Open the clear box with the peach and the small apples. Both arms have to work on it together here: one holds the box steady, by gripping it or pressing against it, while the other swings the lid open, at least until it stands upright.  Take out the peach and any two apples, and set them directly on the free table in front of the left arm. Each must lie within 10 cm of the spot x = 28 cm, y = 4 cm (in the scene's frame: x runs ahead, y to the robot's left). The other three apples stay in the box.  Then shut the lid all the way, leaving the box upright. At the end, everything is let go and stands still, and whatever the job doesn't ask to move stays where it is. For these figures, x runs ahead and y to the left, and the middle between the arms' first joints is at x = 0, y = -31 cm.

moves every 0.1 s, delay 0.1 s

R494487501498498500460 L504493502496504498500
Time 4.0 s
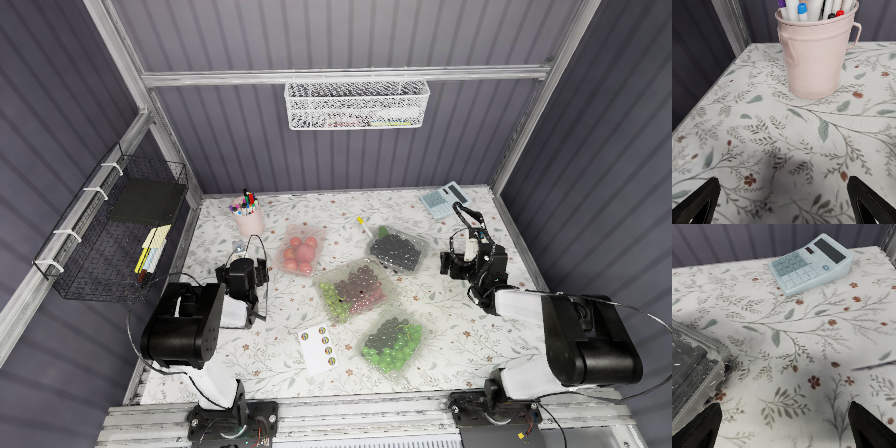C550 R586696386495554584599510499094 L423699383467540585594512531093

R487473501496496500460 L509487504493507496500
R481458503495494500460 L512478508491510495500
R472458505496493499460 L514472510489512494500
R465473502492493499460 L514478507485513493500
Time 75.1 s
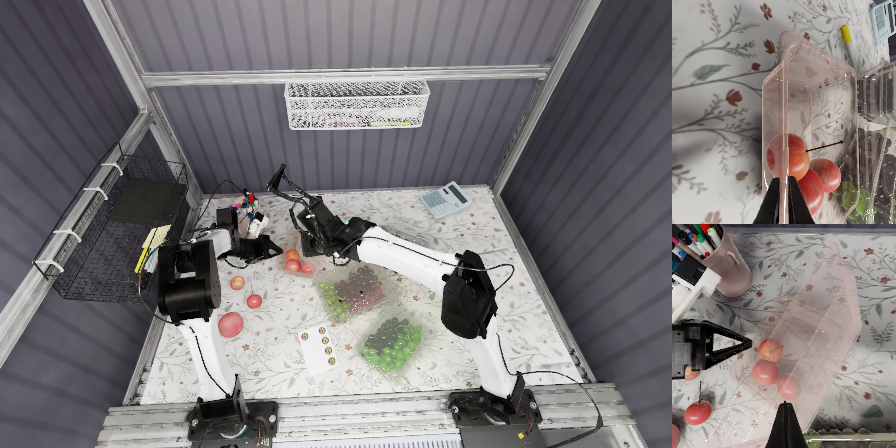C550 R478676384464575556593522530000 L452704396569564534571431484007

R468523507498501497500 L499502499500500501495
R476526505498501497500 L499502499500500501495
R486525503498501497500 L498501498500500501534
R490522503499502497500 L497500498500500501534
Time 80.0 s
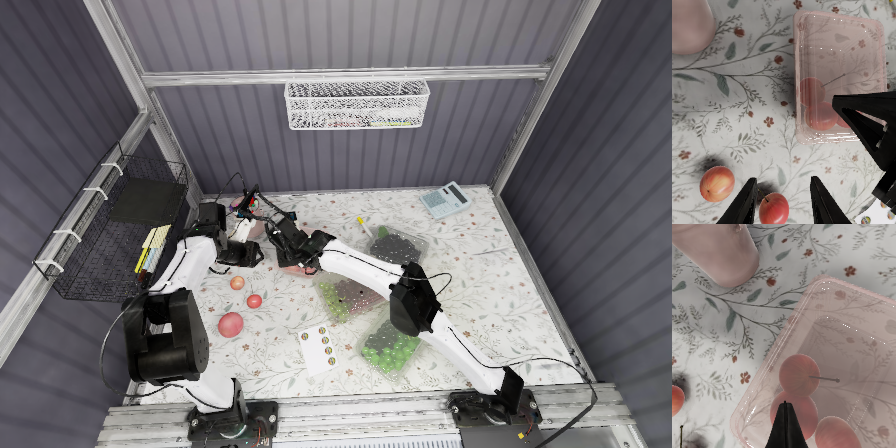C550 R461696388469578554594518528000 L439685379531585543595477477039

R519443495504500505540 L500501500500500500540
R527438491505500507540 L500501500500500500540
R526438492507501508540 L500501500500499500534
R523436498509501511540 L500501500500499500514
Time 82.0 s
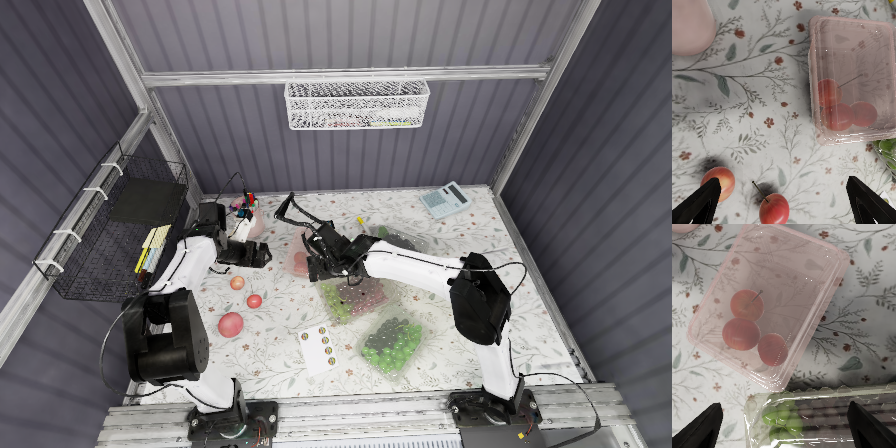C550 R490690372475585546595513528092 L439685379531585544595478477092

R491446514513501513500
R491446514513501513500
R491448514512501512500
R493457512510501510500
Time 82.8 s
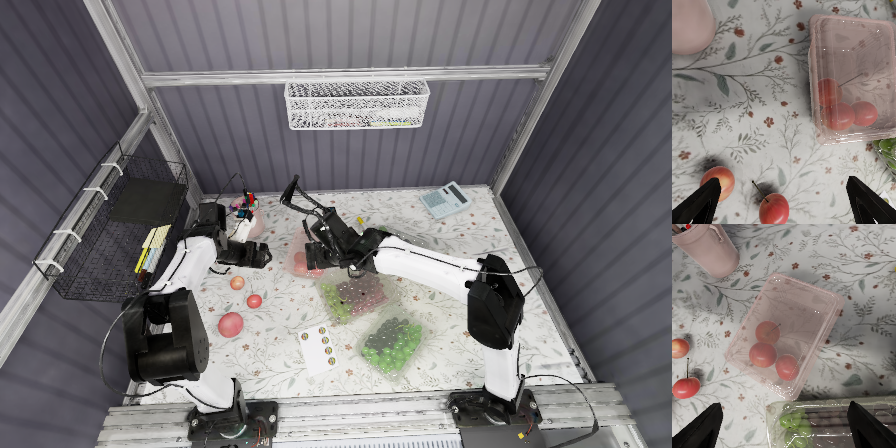C550 R488677375466577554594521529092 L439685379531585543595477477092

R499498500
hold
R500503498
R500503499
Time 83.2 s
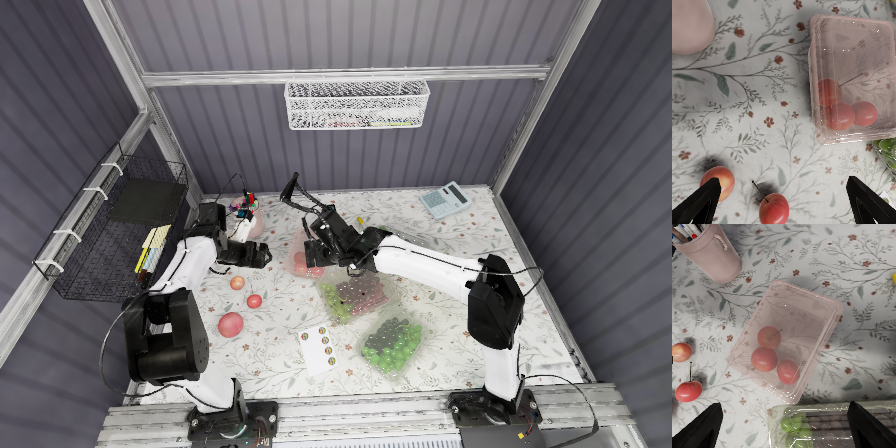C550 R488676376466576555593521529092 L439685379531585543595477477092

R501503499
R501503499
R501503499
R500503499
R501503499
R501503499
R501503499
R500503499
R500503499
R500503499
R495508508498500499495
R490515517496501498495
R485521524495500498494
R486529525493500496494
R490533520493500495494
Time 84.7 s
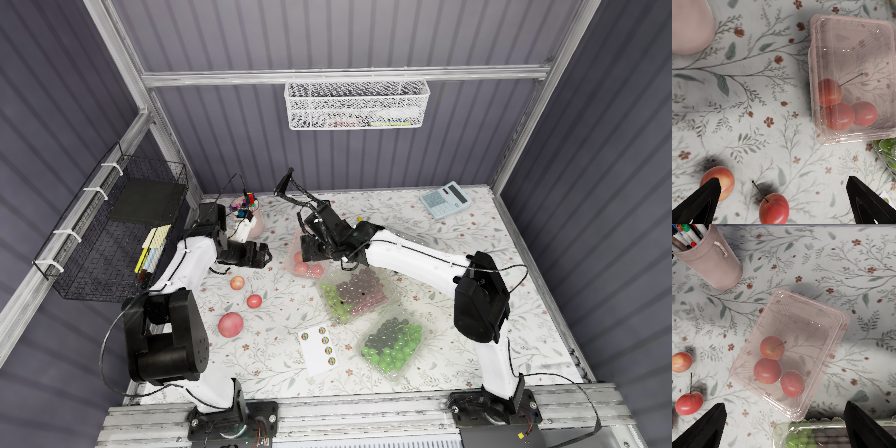C550 R484677381467577555594520528086 L439685379531585543595477477092

R490531517493499496494
R493535510494499497494
R496539506495499498494
R498538501497499499494
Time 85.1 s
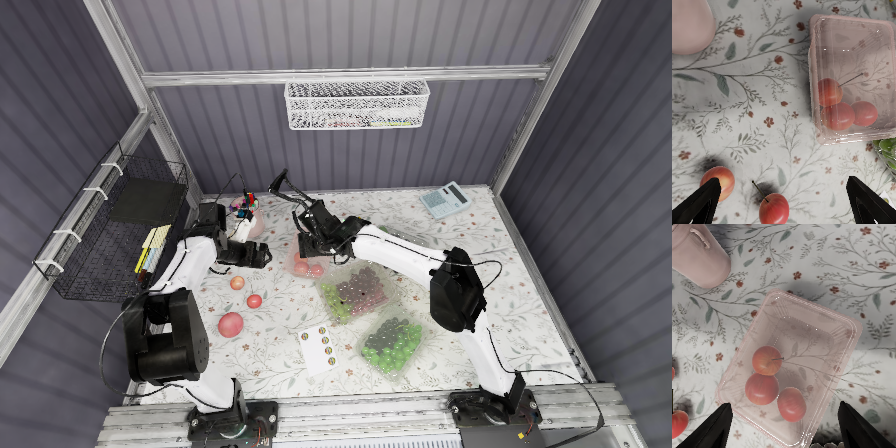C550 R481685387470580552595518526078 L439685379531585543595477477092

R498535500498499500494
R497532500498499500494
R496528502499499501494
R495523503499499501494
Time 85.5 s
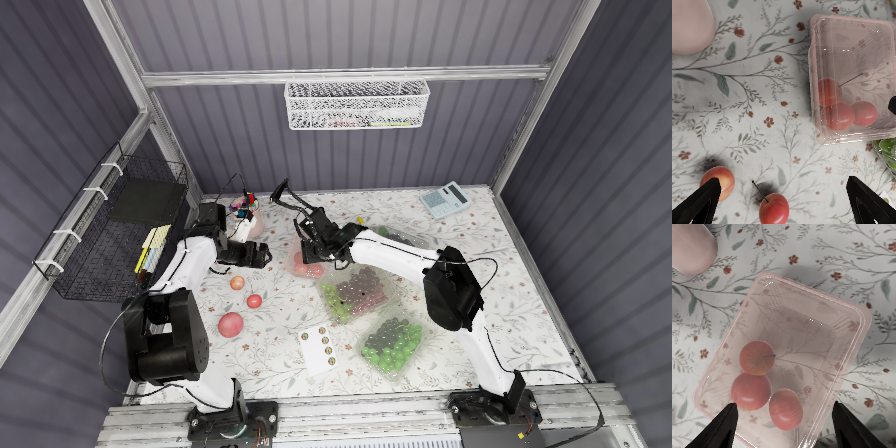C550 R481692387471581550595517526069 L439685379531585543595477477092

R495521502499499500494
R491517503499499500494
R487515504498499500494
R487511504499500501494
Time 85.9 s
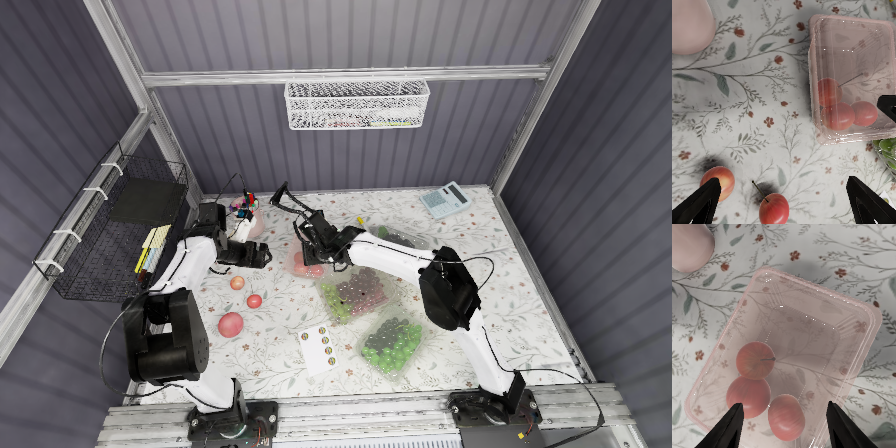C550 R480695388471581551595518527061 L439685379531585543595477477092

R489512503498500500494
R491512500497500499494
R489512501497500499494
R491513499497500499494
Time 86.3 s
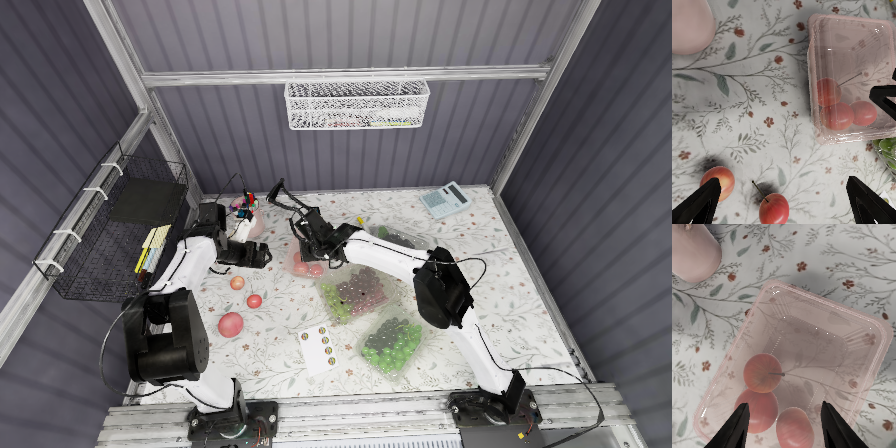C550 R477695391470580552595518527053 L439685379531585543595477477092

R491514497497500499494
R491513497497500499494
R489512498497500499494
R492512497497500499494
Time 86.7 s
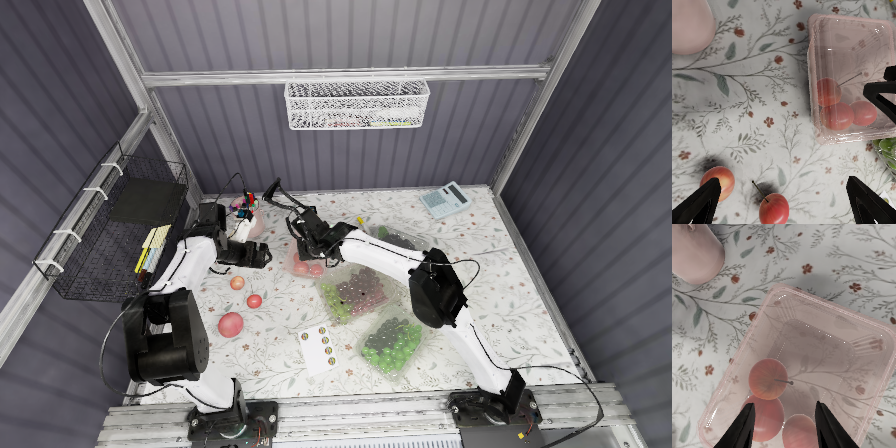C550 R475695391470580551594518527044 L439685379531585543595477477092

R496513496497500499494
R498513495497501499494
R498513496498501499494
R498512496498501499494
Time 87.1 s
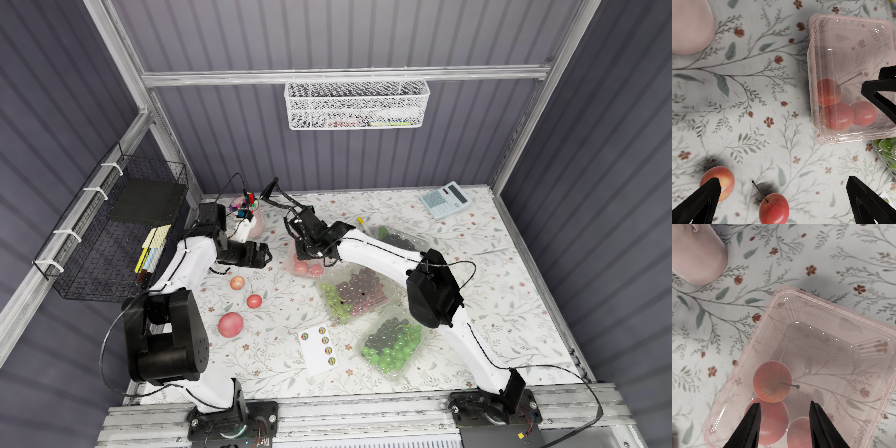C550 R474695392470581551594518527036 L439685379531585543595477477092

R498512496498501500494
R498512497498501500494
R499509498498501500494
R499509498498500499494
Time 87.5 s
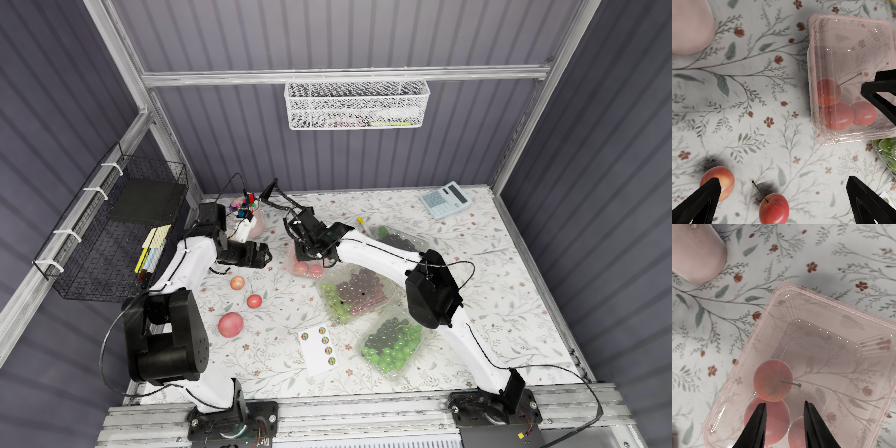C550 R473696391470581551595518527028 L439685379531585543595477477092

R499509498498500499494
R499508497498499499494
R500508496498499499494
R500508496498499499494
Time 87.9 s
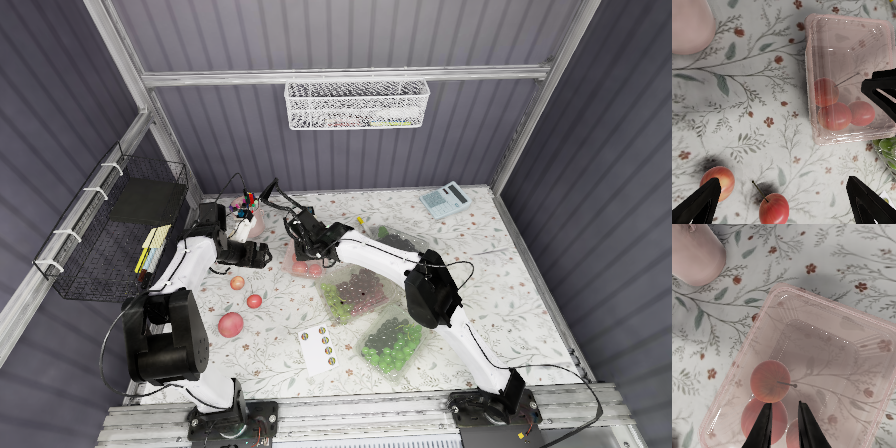C550 R473696392470581551595518526020 L439685379531585543595477477092

R501507496498499499494
R501507496498499499494
R501507496498499499495
R501507496498499499495
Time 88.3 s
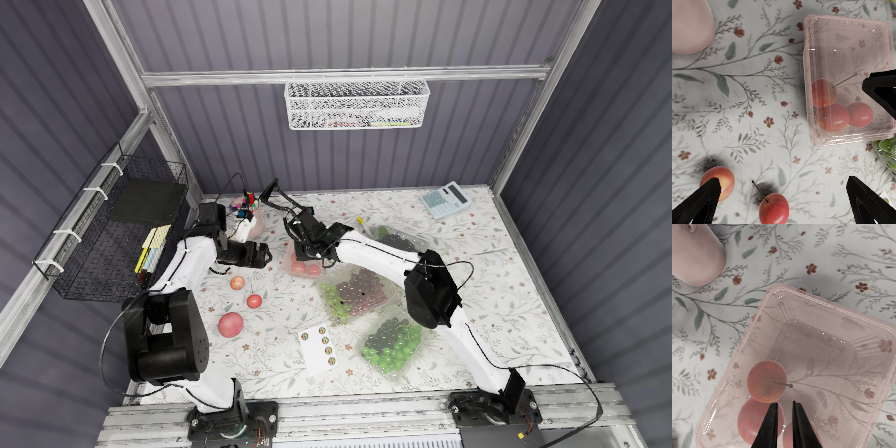C550 R473696392470580551595519526012 L439685379531585543595477477092

R502506496498499499495
R502506496498499498495
R502506496
R503505496
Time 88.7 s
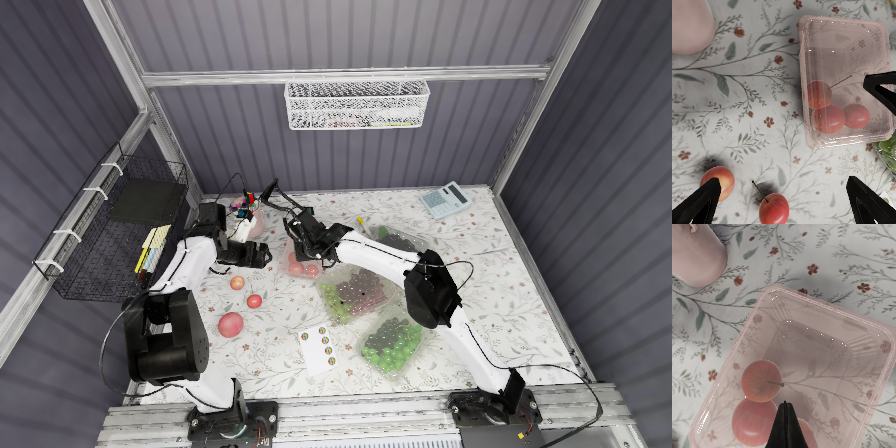C550 R473696392470580552595519526000 L439685379531585543595477477092

R503505496
R503505496
R503505496
R502505496
R499504499
R498504502
R497504503
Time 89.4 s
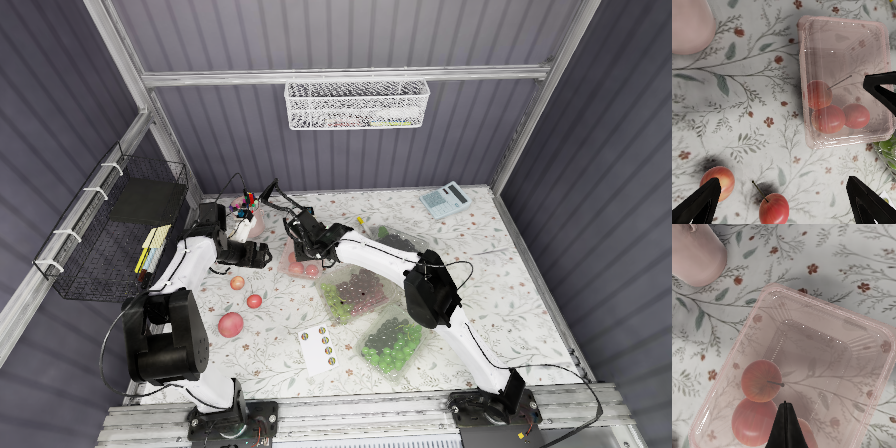C550 R473696392470581551595519526000 L439685379531585543595477477092

R496505504
R495505506
R495504506
R497505505
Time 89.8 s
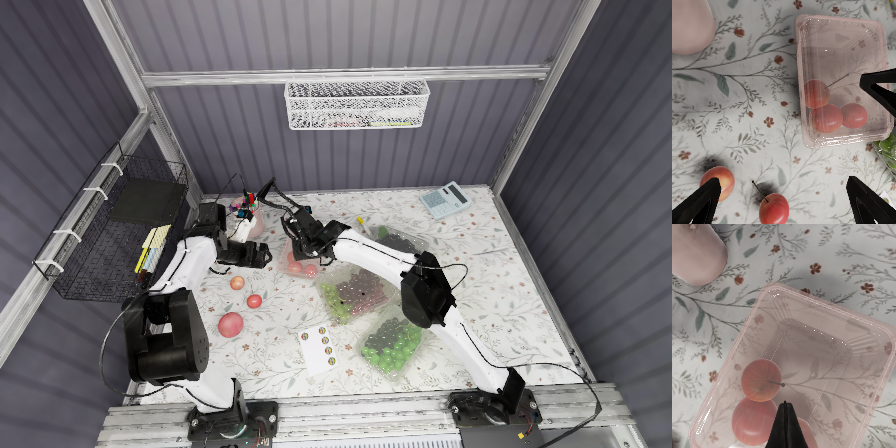C550 R471697393471581550595518526000 L439685379531585543595477477092

R499505505
R499505504
R499505504
R500505504
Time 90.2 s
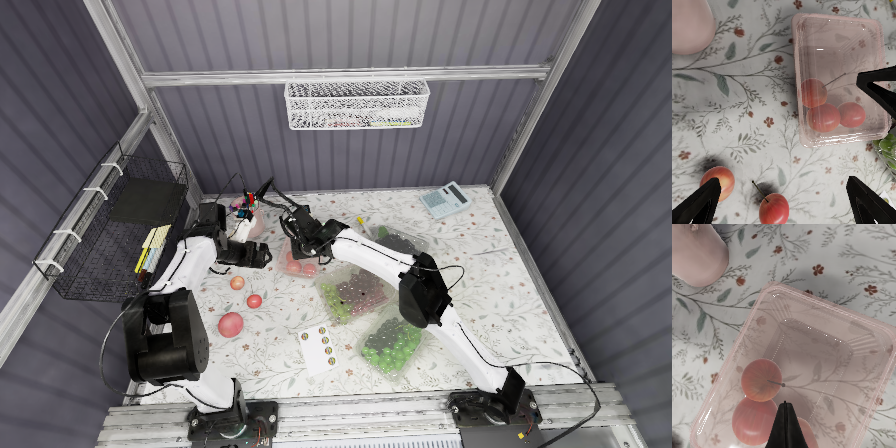C550 R471697393471582550595518526000 L439685379531585543595477477092

R500505504
R500505504
R500504504
R500505504
R500505504
R500492504
R500481504
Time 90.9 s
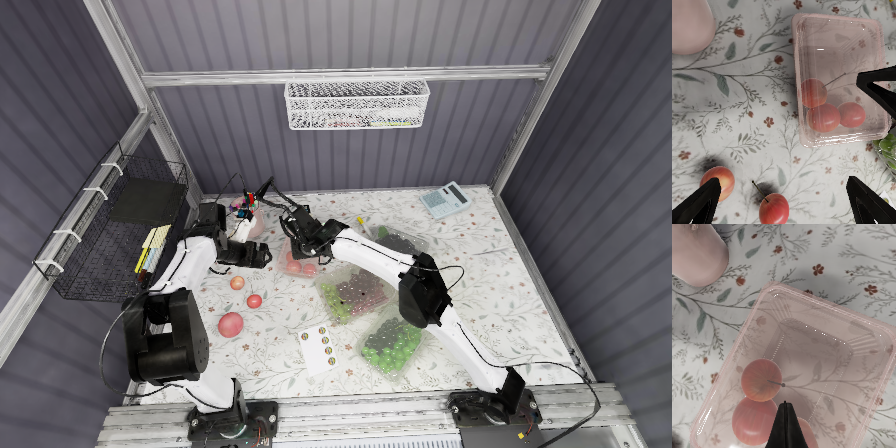C550 R471697393471582549595518526000 L439685379531585543595477477092

R506462502
R512443501
R525438499505501503540
R532436501510501506540
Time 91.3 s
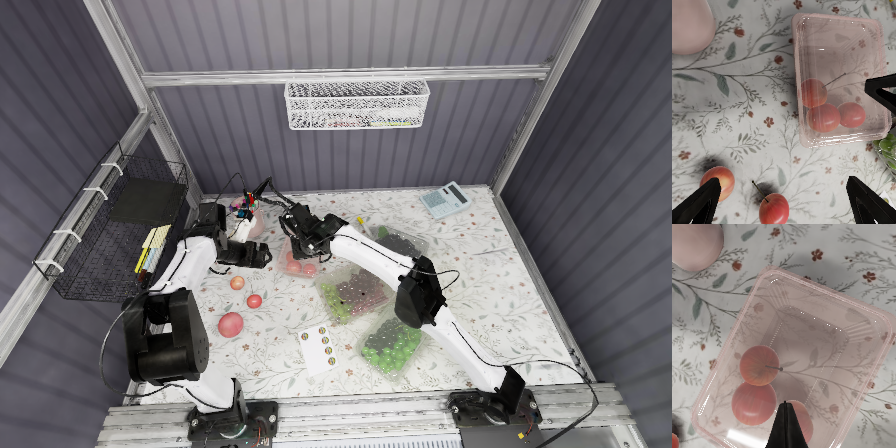C550 R472695390474586543595515527008 L439685379531585543595477477092

R536440502512502508540
R515429517517502514540
R498431527518502516540
R504435524518502515528
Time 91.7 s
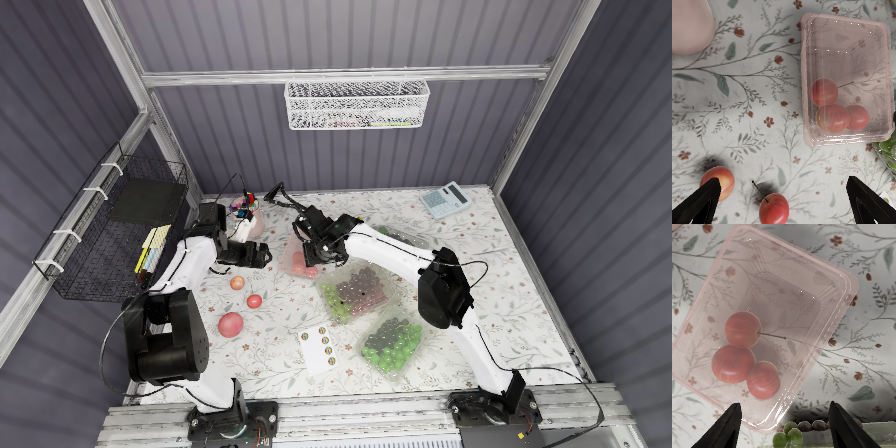C550 R484693383479590539596511527073 L439685379531585543595477477092

R519438516517502514512
R529434513518502513500
R517427521520503515500
R501428527521502516500
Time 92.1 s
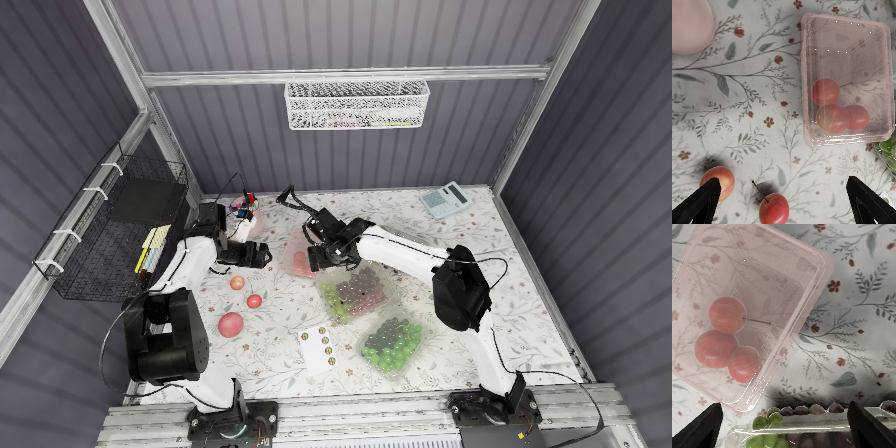C550 R492692380479590538596511527092 L439685379531585543595477477092

R495438527519502515500
R504446521517502512500
R511445516516502512500
R514438517517502512500
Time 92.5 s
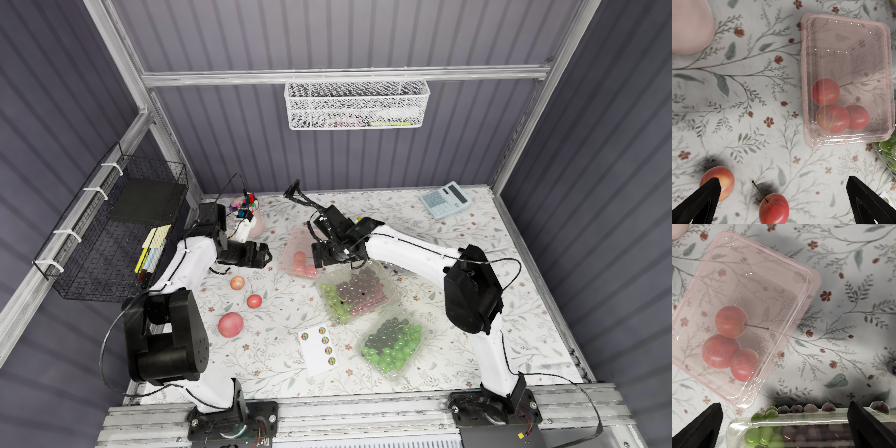C550 R494690380476588541595513528092 L439685379531585543595477477092

R511432520519503514500
R507434522519503514500
R505441521518502513500
R505444521517502512500
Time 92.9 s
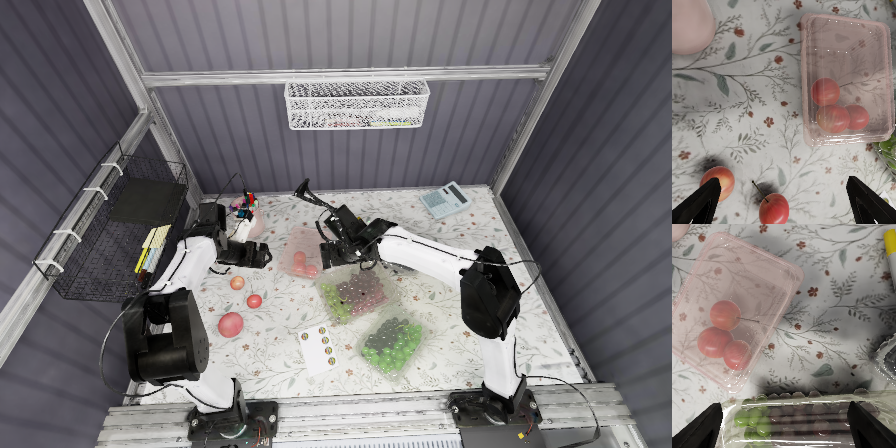C550 R499687379474587542595515528092 L439685379531585543595477477092

R505445521517502511500
R505443520517503511500
R504442520517503512500
R502443521517503512500
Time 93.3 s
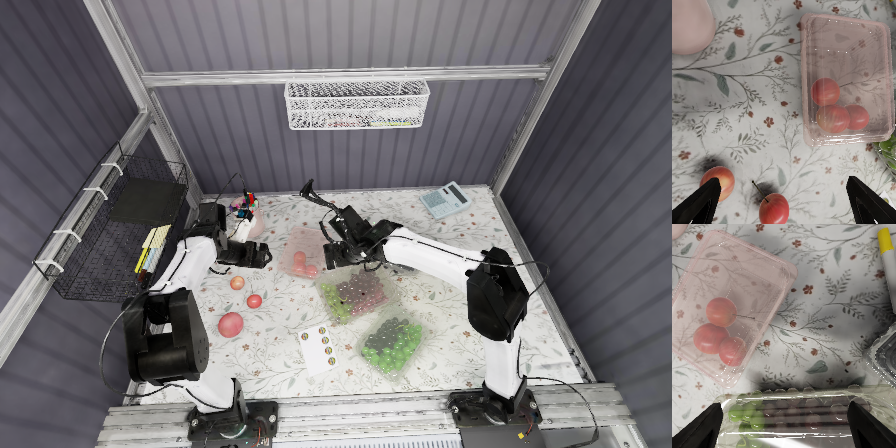C550 R501687378474587542595515528092 L439685379531585543595477477092

R501445523517503511500
R499446523516502511500
R499447522516502511500
R499447522516503511500
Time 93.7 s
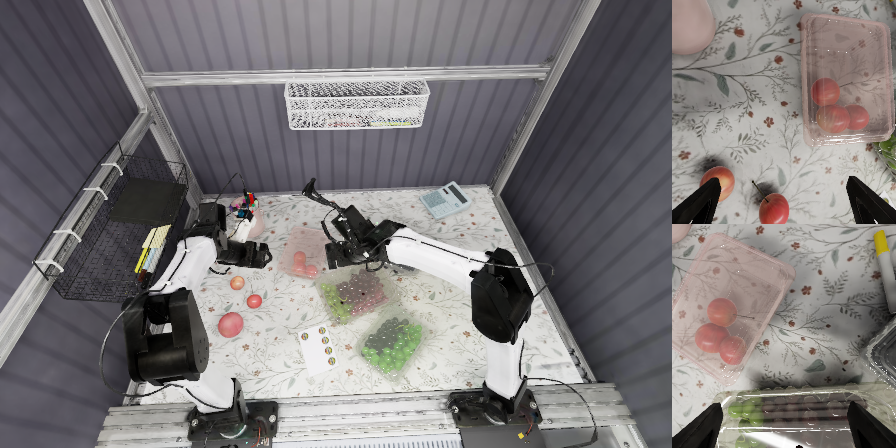C550 R502686378473586543595516528092 L439685379531585543595477477092

R499447522516503511500
R498450521515503510500
R497461517513502508500
R496475512509502505500
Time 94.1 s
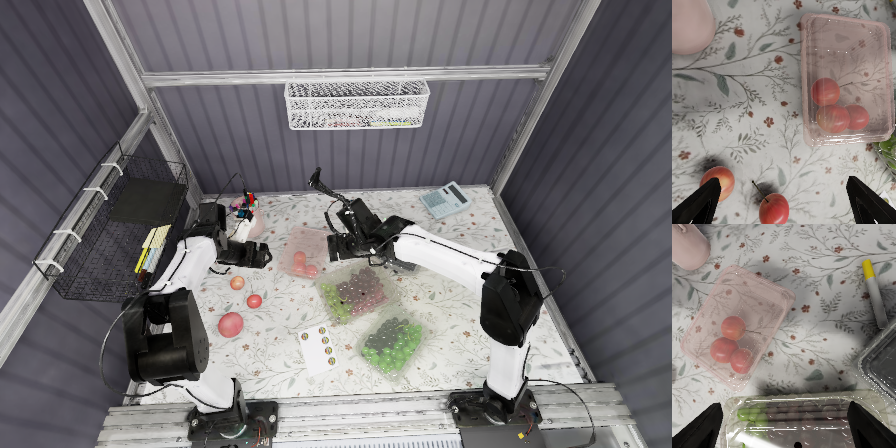C550 R502677381468581550594520528092 L439685379531585543595477477092

R496488508505501502500
R497496504
R497498502
R498501500
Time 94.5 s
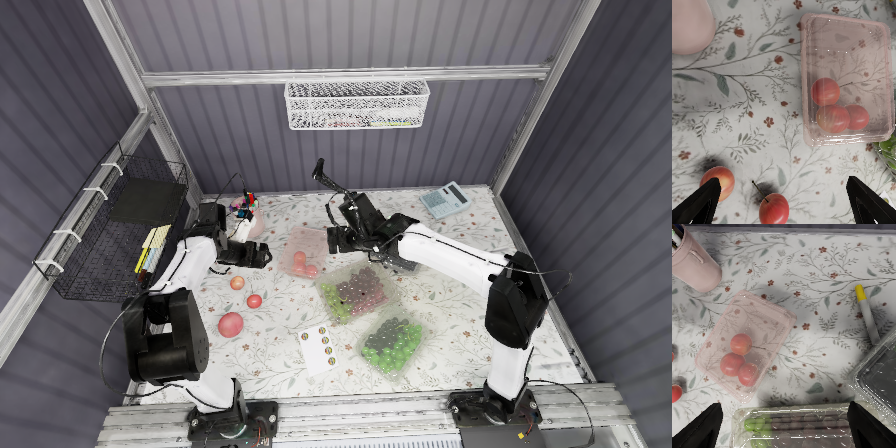C550 R502672384466576555594521528092 L439685379531585543595477477092

R499503499
R500504499
R500504499
R500504499
R500504499
R500504499
R500504499
R500503500
R500504500
R500503499
R500504499
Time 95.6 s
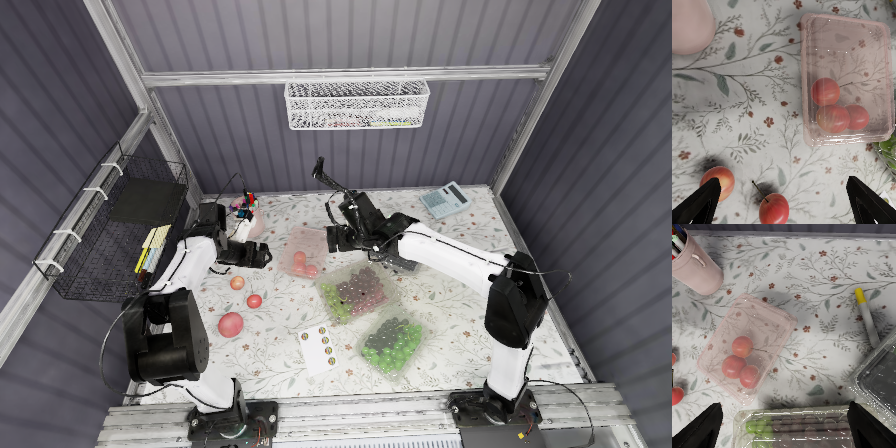C550 R501672384466576556594521528092 L439685379531585543595477477092

R500503499
R500502499
hold
hold
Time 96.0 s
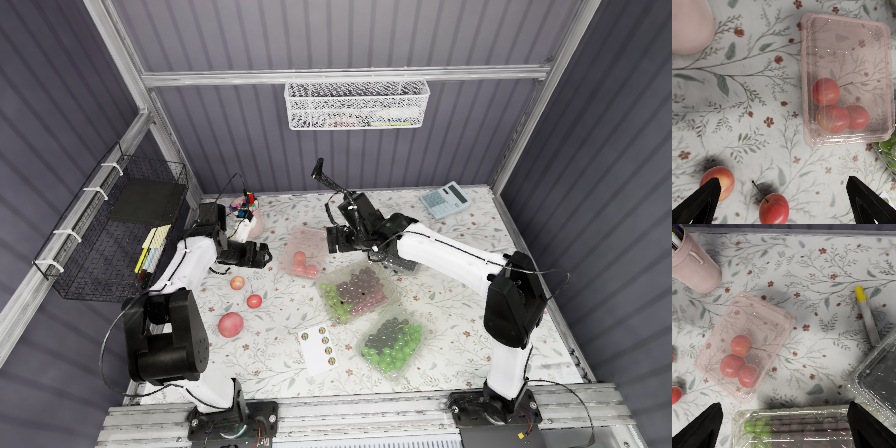C550 R502673384467576555594520528092 L439685379531585543595477477092

hold
hold
R496508502495498497495
R491517504491496494495
R487526505487494491494
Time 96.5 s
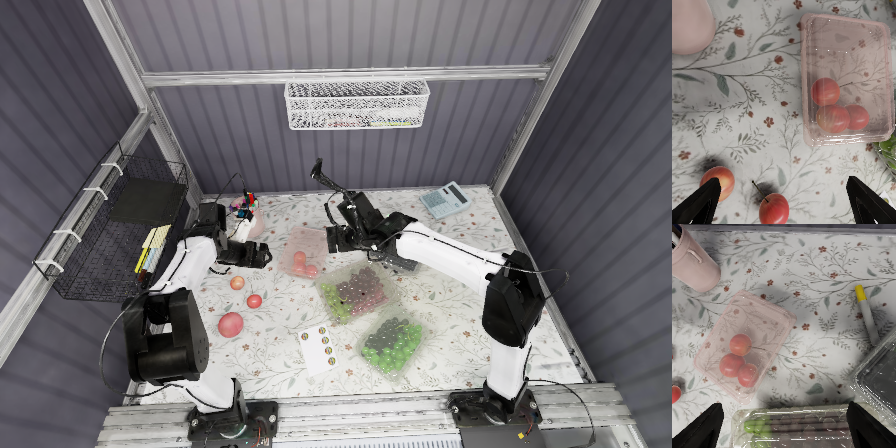C550 R501673385467578554594520528090 L439685379531585543595477477092

R488534501483492488494
R491535498482491487494
R493534496481491486494
R496535494481492486494
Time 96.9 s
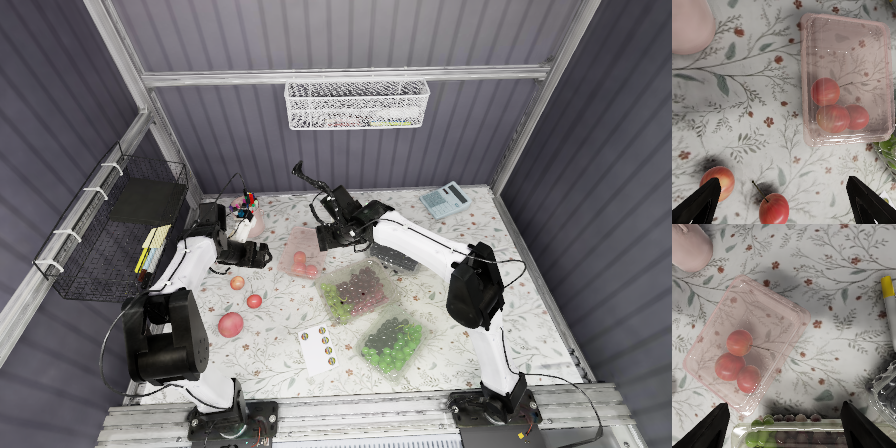C550 R494681389472586542594515532082 L439685379531585543595477477092

R499536492481492486494
R503544488484494488494
R507549486488496491494
R508543486491497494494
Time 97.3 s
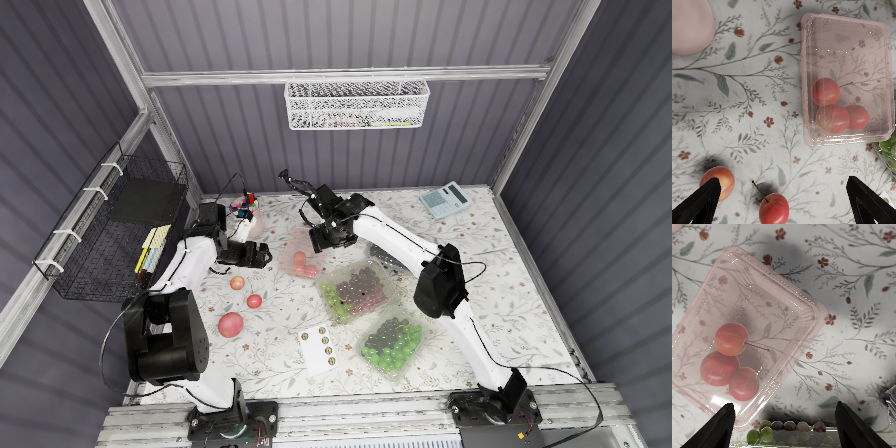C550 R490691390479593529593509536073 L439685379531585543595477477092

R504538492495498497494
R498528498499498501494
R499527497499499500494
R499526494497499498494
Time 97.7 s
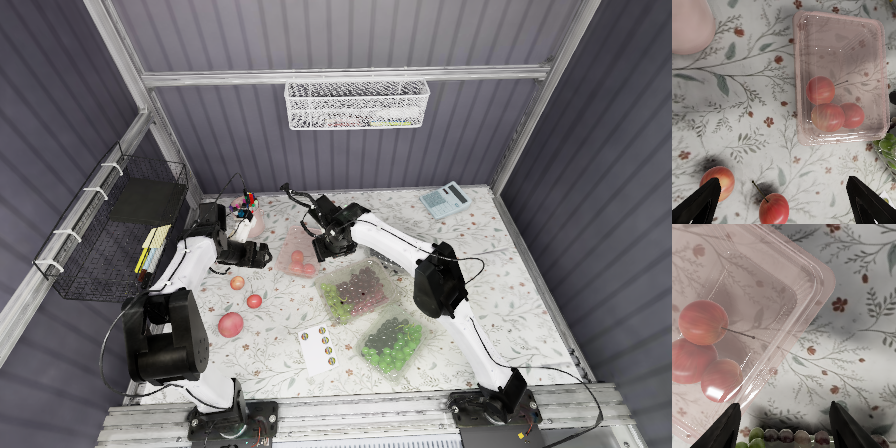C550 R491700388481595526593509537065 L439685379531585543595477477092

R495519494498499498494
R489511498499499500494
R488511499499499499494
R490511498498500499494
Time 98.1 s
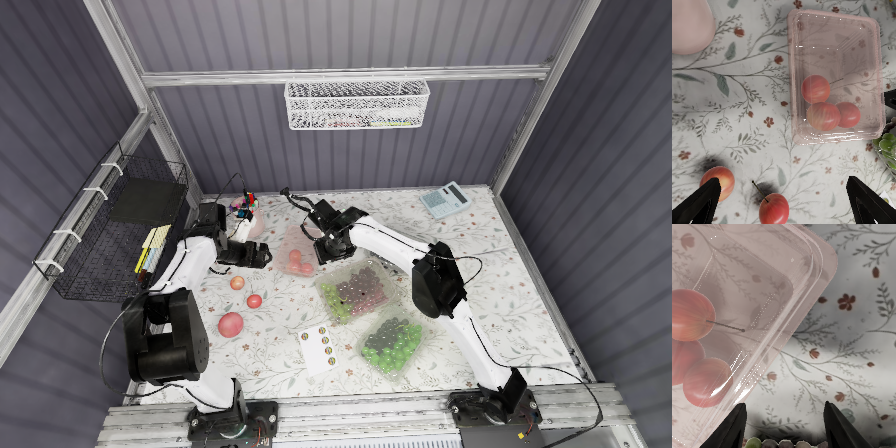C550 R490703388481595525593509537057 L439685379531585543595477477092

R493512495497500498494
R496512494497500497494
R496512494497500497494
R496512495496501497494
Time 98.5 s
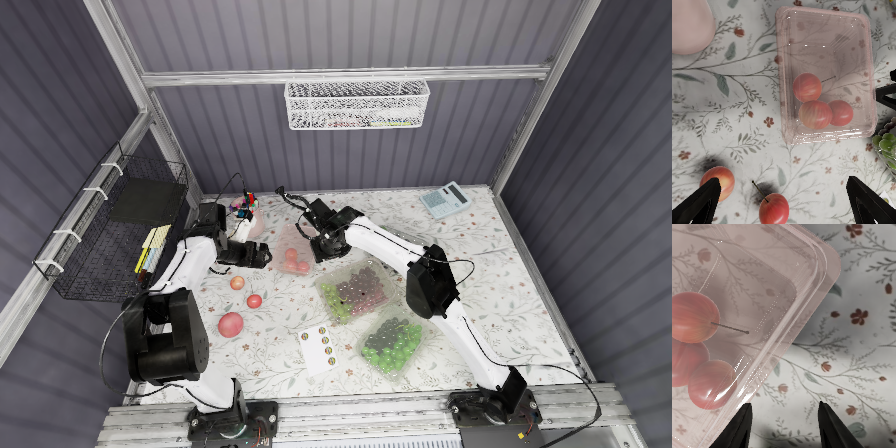C550 R486703390479594526592510538049 L439685379531585543595477477092

R496512495496501497494
R498512494496501497494
R502512491496501496494
R503512491496501496494
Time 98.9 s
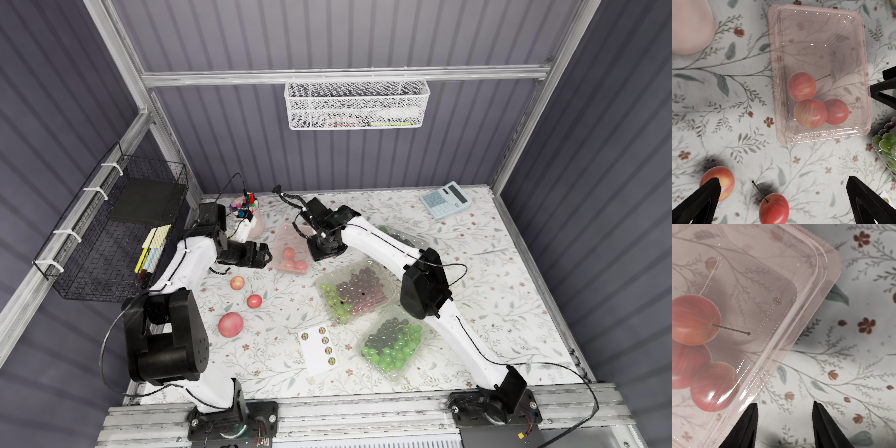C550 R484703391479594526592510538040 L439685379531585543595477477092

R502510492497501497494
R502508494498501498494
R502506495498501498494
R502506495498501498494
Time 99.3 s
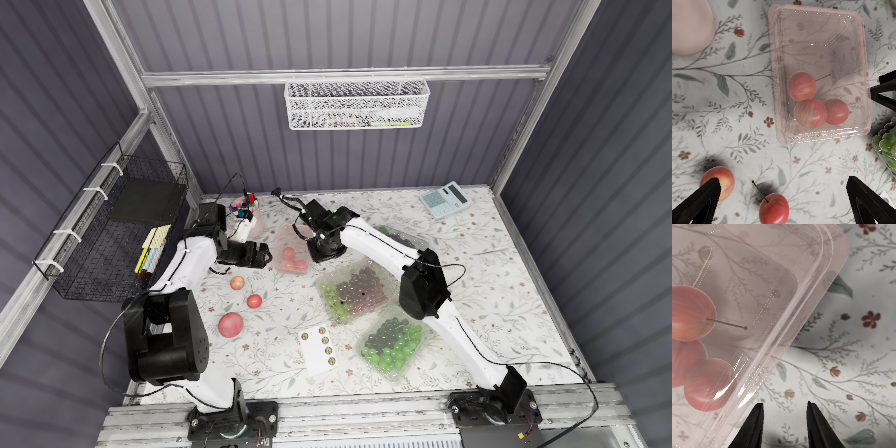C550 R484705390481595525592509538032 L439685379531585543595477477092

R502504497499500499494
R501503498499500499494
R501503499499500499494
R500500501500500500494
